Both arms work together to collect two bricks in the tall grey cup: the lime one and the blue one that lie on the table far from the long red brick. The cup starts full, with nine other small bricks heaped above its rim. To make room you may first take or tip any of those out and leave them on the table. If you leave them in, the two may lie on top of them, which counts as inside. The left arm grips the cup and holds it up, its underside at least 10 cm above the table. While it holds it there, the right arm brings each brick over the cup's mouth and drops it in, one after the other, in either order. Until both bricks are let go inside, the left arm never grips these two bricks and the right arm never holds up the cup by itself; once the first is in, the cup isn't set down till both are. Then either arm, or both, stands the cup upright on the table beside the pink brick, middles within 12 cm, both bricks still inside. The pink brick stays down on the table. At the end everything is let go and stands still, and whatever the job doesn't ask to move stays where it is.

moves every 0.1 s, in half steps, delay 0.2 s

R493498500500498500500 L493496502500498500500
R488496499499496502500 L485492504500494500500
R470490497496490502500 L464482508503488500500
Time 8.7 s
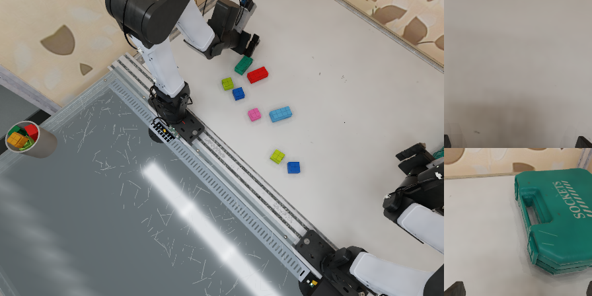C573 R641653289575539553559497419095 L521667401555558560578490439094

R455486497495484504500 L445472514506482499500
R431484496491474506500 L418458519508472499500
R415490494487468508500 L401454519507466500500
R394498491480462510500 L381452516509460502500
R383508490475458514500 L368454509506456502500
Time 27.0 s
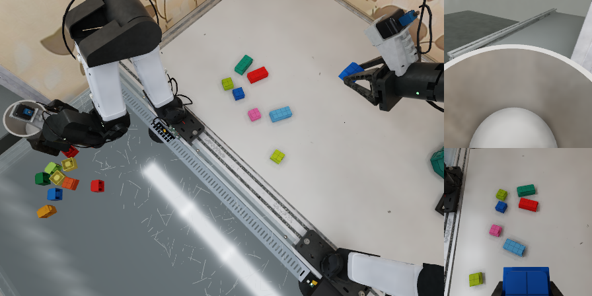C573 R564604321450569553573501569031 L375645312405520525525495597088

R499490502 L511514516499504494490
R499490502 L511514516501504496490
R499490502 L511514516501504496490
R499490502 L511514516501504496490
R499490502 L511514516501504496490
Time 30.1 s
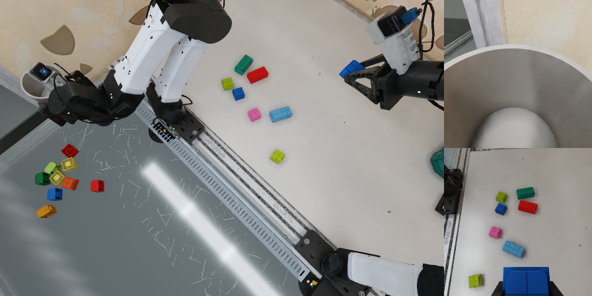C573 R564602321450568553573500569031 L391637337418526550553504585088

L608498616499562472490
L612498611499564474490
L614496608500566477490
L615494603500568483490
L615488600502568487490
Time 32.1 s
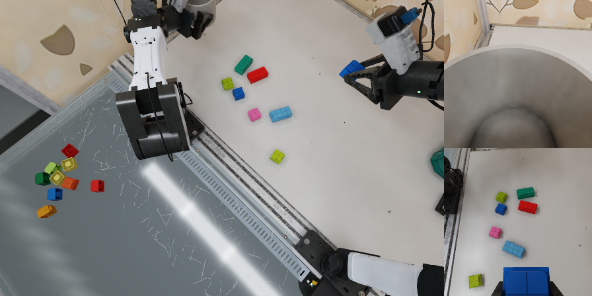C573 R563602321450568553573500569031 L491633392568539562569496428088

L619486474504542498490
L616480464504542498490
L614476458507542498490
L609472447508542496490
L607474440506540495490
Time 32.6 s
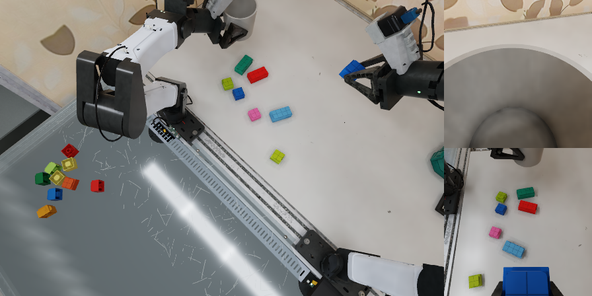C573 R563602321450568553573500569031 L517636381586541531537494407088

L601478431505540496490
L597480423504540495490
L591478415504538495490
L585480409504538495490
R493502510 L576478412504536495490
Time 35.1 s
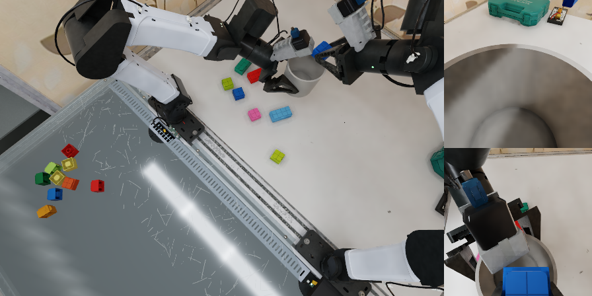C573 R554610338450566556574498568031 L551636338587540472471495404088

R484538508494496501490 L509484504
R484538508494496501490 L508484503
R482538507494496501490 L508486503
R481534506494496501490 L506488502
R481532506493496502490 L506490502
R486526505494498501490
R498522506 L496510499
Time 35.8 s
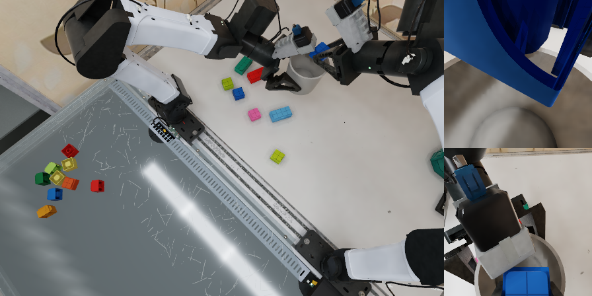C573 R552611339450567555573499569031 L552632338588538473471497404088

R501520506 L494512498
R501520506 L494512498
R501520506 L494512498
R501520506 L494512498
R502520504 L494512498
R500516503 L494512498
R502508501 L494512498
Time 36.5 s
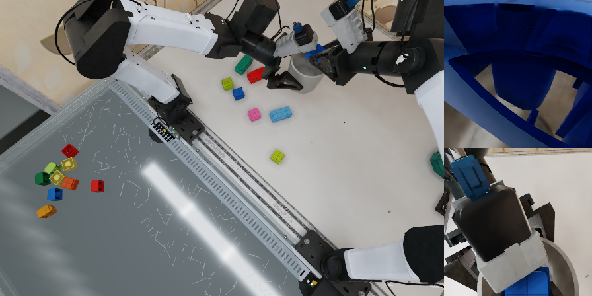C573 R551613339449567554573500569031 L552632338589537473471497404088

L494512498
L494512498
R502502501500500500528 L494512498
R502502501500500500528 L496510499
R502502501500500500524 L497508498
L498504499
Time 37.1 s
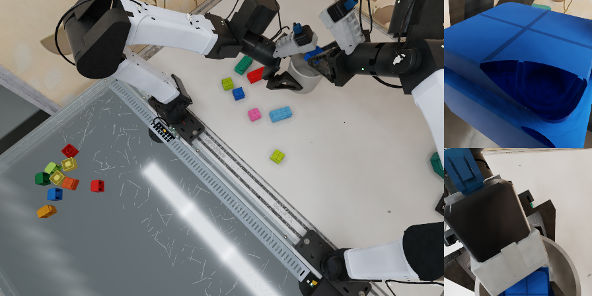C573 R551614339449568554573500569057 L552633338588538473472497404088

hold
hold
R506500489
R511498478
R517494450500498500500
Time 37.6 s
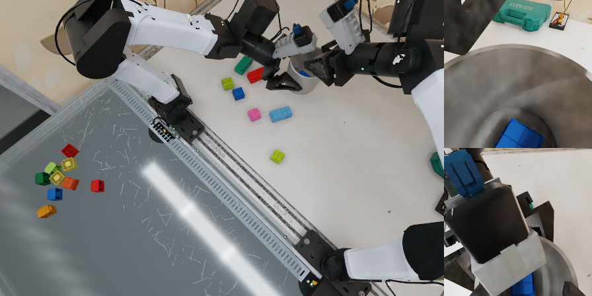C573 R551614339449568553573500569058 L552633338588538473472497404088

R523482425504496498500
R522466434508496499500
R516468425507494498500 L500496503
R508482419507492498500 L500496503
R508502406501490498500
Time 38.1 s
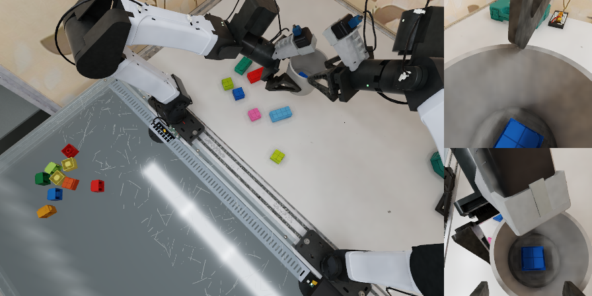C573 R554615330449568552572501569058 L552634338588539472472496404088

R502510404501490498500
R497512410504490498500
R490522413504488498500
R487530423505488496500
R486534432507490498500
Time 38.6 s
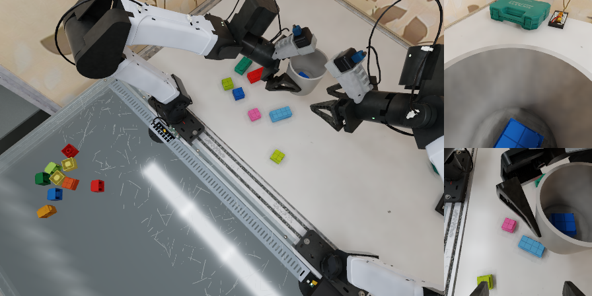C573 R554622312447570547569503573058 L552634338588539472472496404088

R484540438507490498500
R484546448508490499500
R481550456510488497500
R480552460510488497500
R481556468511488498500
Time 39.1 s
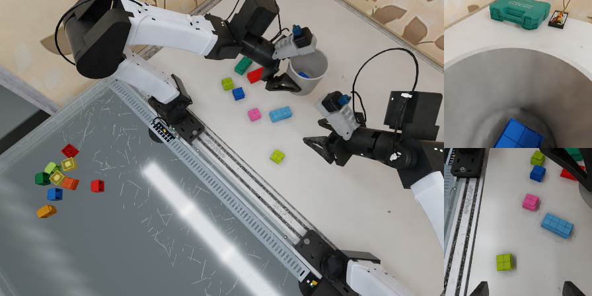C573 R551635299446572543566504575058 L552634338588539472472496404088

R484558478511488498500
R486554485511488498500
R489532494513490500500
R490528500513492500500
R490526503511492498500
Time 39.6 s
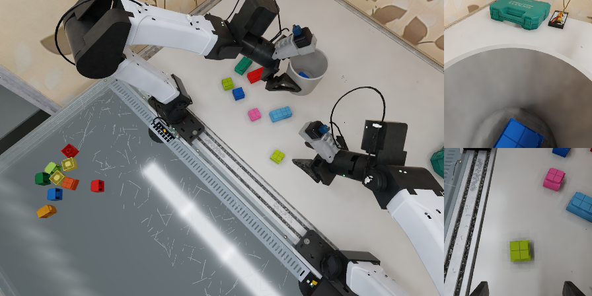C573 R549650292444573540562504579058 L552634338588539472472496404088

R492530501508492499500
R494524501507494500500
R494518501507494500500
R494512501507494500500
R494510501506494499500
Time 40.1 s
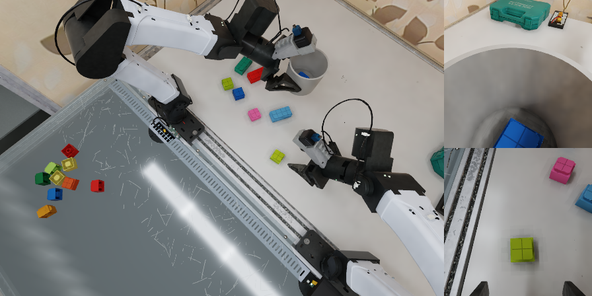C573 R548656292444572540560502580058 L552634338588539472472496404088

R496510499504496501500
R496512499
R495512496
R496506499
R496500499
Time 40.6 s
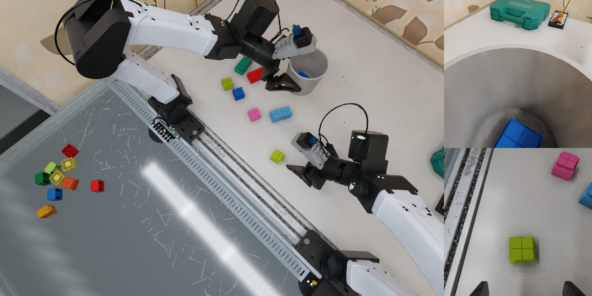C573 R548660292444572540559501581058 L552634338588539472472496404088

R496496499
R495496496
R496498495
R496498495
R496498495
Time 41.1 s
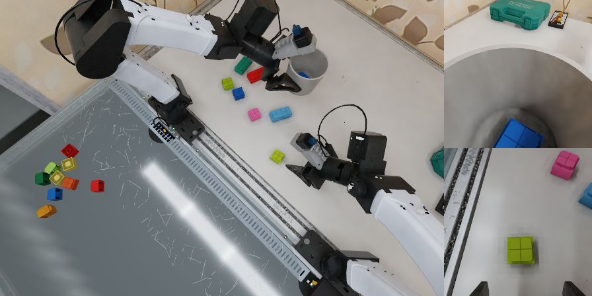C573 R548660292443571541559500581058 L552634338588539472472496404088

R496498495
R496498495
R496498495
R496498495
R496498495
R498498496
R498498496
R500498497
R500498497
R500498497
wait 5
